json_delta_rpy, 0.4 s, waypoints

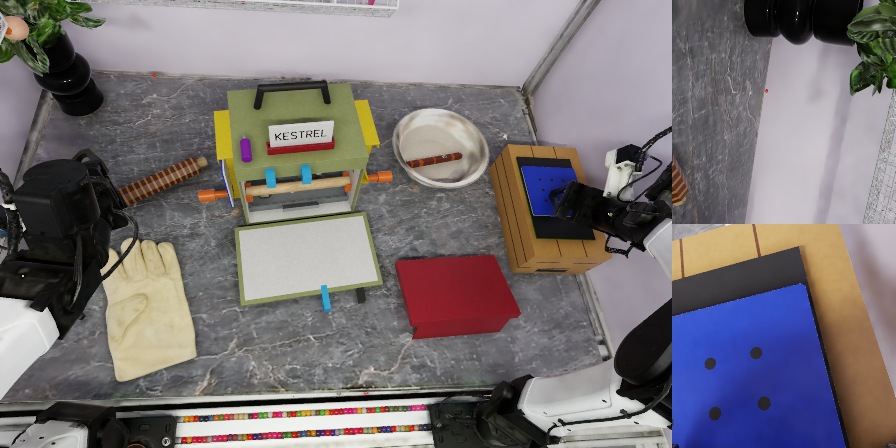R 367 -510 111, 67 -4 -74, -24 -96 -16, 85. L 365 317 203, 88 28 -38, 36 14 92, 41. Camera 12 22 734, 44 -10 -89, -5 -99 9

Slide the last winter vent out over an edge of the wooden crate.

{"right": {"position": {"x": -5.6, "y": 8.3, "z": 4.0}, "rotation": {"roll": -0.5, "pitch": -0.5, "yaw": 0.4}}, "left": {"position": {"x": 0.0, "y": 0.1, "z": -0.8}, "rotation": {"roll": 0.0, "pitch": 0.1, "yaw": -0.2}, "grip": 0.44}}
